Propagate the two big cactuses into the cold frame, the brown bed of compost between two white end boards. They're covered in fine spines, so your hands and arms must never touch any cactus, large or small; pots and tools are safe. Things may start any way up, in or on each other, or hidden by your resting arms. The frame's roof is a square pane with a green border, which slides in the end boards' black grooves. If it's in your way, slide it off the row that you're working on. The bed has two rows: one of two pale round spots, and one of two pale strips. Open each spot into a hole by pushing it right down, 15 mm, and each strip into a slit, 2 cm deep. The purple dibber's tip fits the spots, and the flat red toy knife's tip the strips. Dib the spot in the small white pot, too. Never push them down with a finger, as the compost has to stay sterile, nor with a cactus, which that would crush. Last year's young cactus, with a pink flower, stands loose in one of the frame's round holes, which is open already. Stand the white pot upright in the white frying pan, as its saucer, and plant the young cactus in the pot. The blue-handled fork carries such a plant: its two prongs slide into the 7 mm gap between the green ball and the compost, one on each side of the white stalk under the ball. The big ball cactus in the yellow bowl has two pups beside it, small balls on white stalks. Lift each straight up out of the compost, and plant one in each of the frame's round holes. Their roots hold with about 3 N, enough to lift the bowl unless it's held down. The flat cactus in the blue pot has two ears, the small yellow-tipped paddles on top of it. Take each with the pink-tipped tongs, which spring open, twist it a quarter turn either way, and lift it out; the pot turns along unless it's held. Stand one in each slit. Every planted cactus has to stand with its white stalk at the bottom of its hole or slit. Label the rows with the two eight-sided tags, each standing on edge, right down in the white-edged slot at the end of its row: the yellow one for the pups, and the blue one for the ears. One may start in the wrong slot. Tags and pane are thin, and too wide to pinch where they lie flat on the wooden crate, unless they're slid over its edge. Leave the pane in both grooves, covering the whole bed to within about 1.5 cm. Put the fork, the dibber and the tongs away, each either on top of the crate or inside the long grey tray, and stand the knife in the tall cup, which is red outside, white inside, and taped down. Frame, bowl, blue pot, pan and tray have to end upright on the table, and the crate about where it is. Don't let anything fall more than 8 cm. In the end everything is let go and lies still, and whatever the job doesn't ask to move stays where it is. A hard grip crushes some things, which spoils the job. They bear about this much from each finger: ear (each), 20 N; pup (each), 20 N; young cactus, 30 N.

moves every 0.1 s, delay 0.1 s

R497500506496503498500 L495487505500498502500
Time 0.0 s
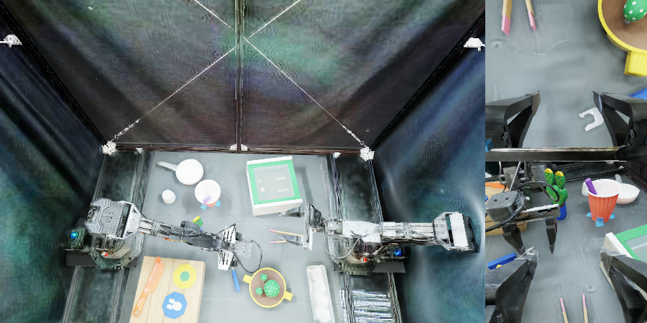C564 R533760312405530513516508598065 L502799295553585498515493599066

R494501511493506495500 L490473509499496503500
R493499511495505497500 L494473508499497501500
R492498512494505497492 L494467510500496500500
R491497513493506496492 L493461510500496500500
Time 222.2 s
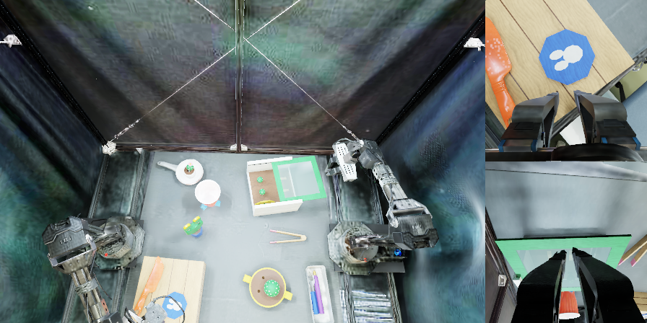C564 R586772367470595495515500401005 L436778239529590533425500566018

R505520505
R506517505
R505512505
R503510504
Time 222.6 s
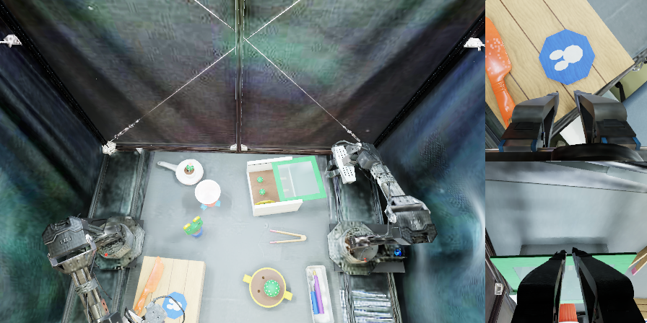C564 R587778367471596495516499401005 L436778239529590533425500566017

R501509502
R499508502
R499507502
R499507502
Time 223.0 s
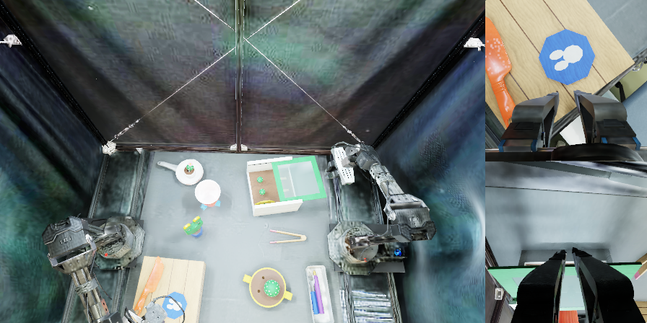C564 R588781368471596495515499401005 L436778239529590533425500566017

R497507502
R498504502
R498501501
R499499502
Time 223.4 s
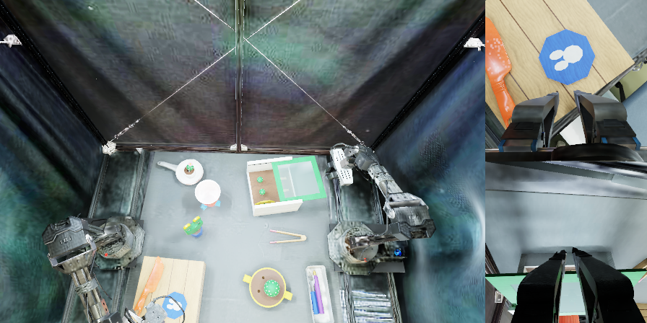C564 R587784368471596495514499401005 L436778239529590533425500566017

R499499502
hold
R499499502
hold
R495500500
R491499500
R488499498
R487500498
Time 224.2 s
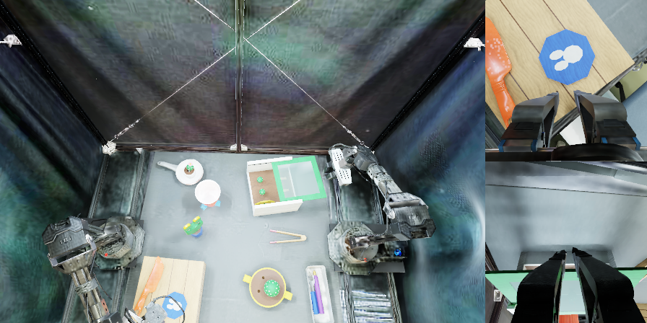C564 R585784368471595496515500401005 L436778239529590533425500566017

R487499499
R486499499
R480499498
R473499496
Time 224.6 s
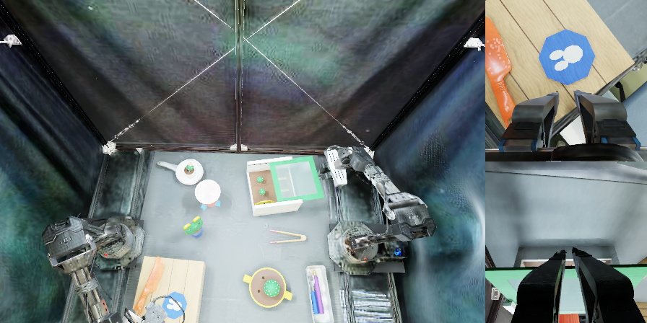C564 R581784367471596496515500401005 L436778239529590533425500566017

R466499495
R462499496
R460497497
R459496498
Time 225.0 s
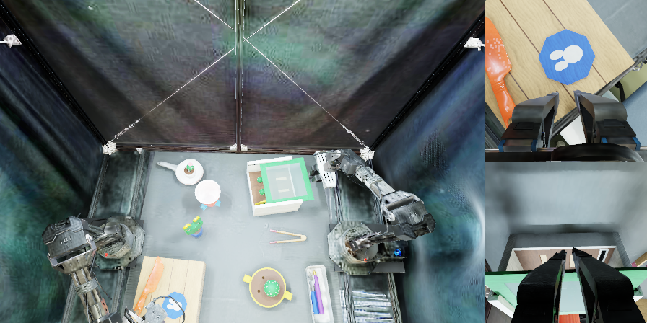C564 R569784364471596495514499401005 L436778239529590533425500566017

R460497498
R460497498502500501500
R460496498
R461496498
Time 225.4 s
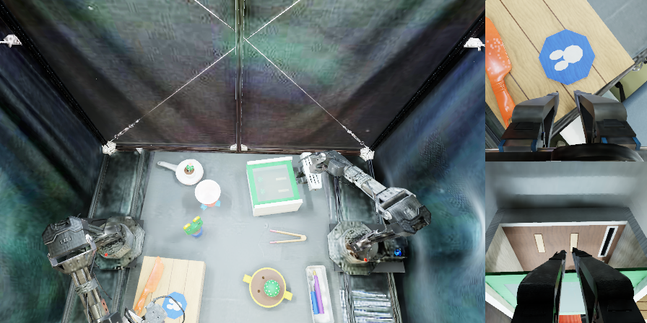C564 R556785362471596495515499401005 L436778239529590533425500566017

R473497499
R477496501
R478496501
R476496500
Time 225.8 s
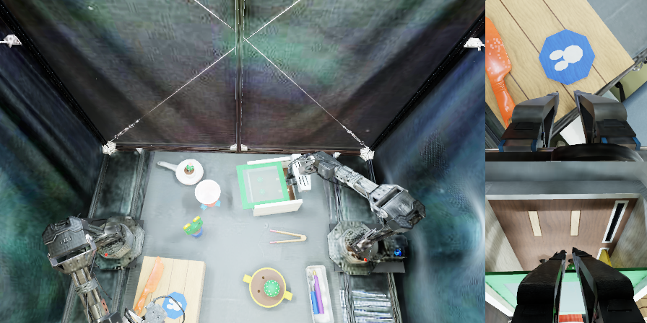C564 R547785361471595495515499401005 L436778239529590533425500566017

R481496501
R484496501
R486495502
R487495502
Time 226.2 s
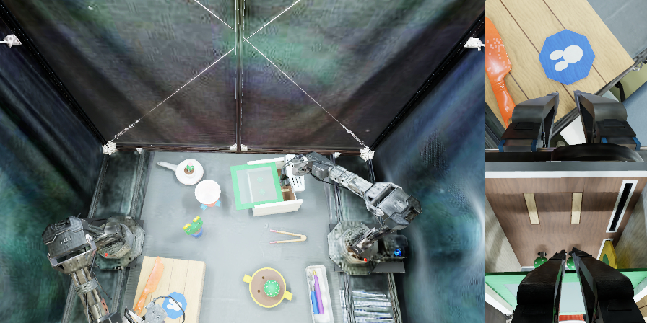C564 R541785360471596495515499401005 L436778239529590533425500566017

R488495502
R489495502
R489496502
R488496502
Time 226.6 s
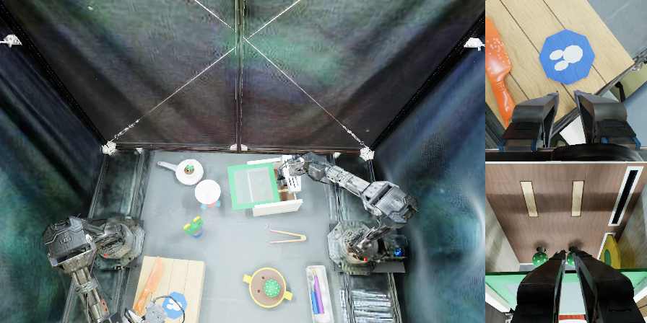C564 R537785360471596495515499401005 L436778239529590533425500566017

R492495503
R494495503
R497495503
R497495503
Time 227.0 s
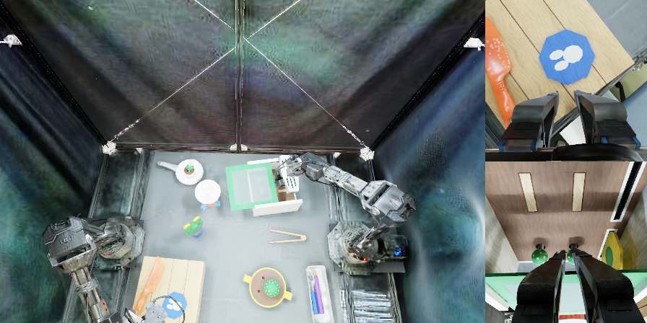C564 R536785360471596495515499401005 L436778239529590533425500566017

R497495503
R497495503
R497495503
R498496502
R499497501
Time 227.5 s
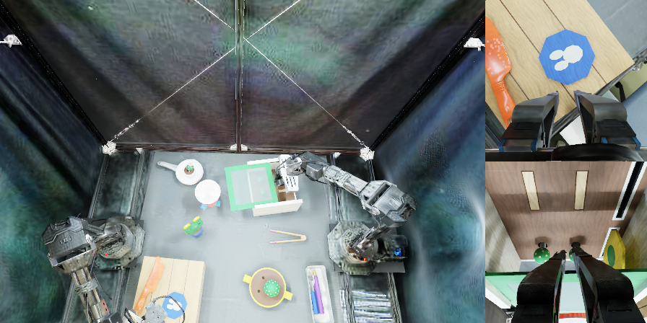C564 R535784360471596496515500401005 L436778239529590533425500566017

R499498500
hold
R505485501
R511470501
R511475503
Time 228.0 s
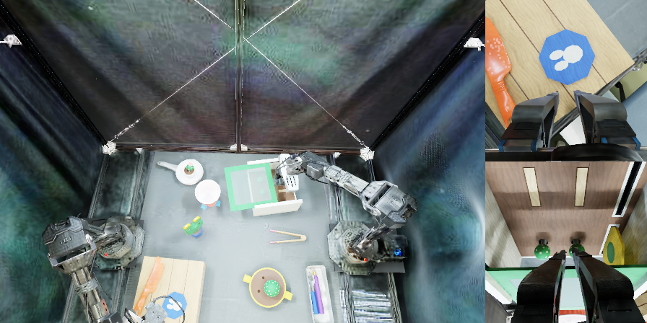C564 R535783360470595496515500401005 L436778239529590533425500566017

R504474499503496506500
R496470493505492511500
R497476493504493509500
R492486488503491509500
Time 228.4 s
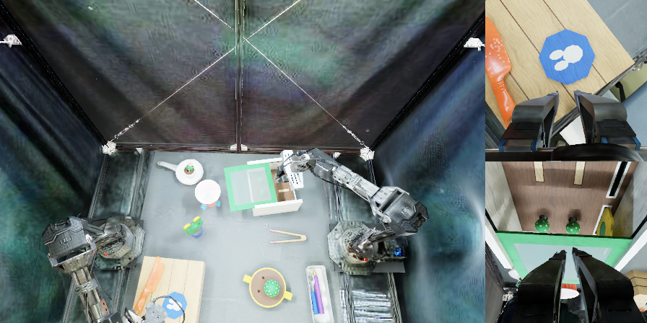C564 R535770359462593498521506403005 L436778239529590533425499566017

R486492482504488512500
R480495477505485514506
R478498474506484515506
R477500473506485515506
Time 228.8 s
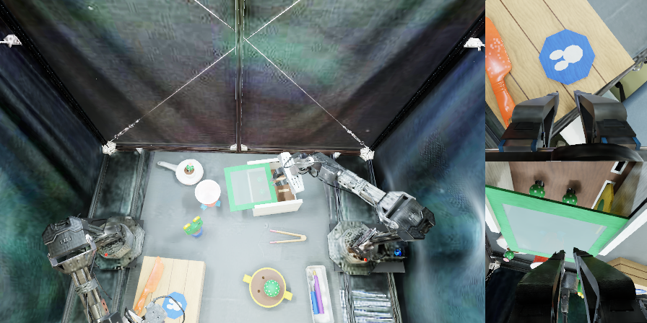C564 R529765353449586497535517408008 L436778239529590533425499566017

R476501473506485515500
R476502471506485514500
R476503470507486514500
R476502469507486514506
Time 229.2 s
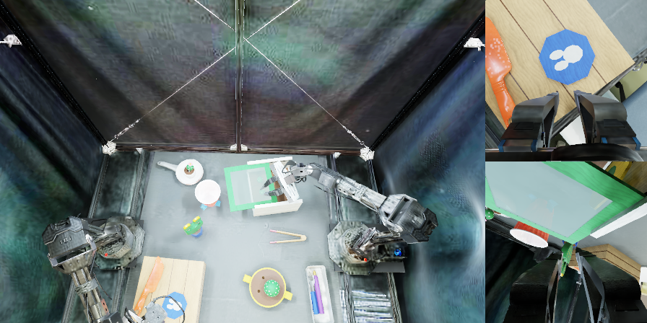C564 R519764343434575493548534419012 L436778239529590533425499566017

R475502468508486514506
R485504479504492508500
R486505479504492508500
R483506475506489509500
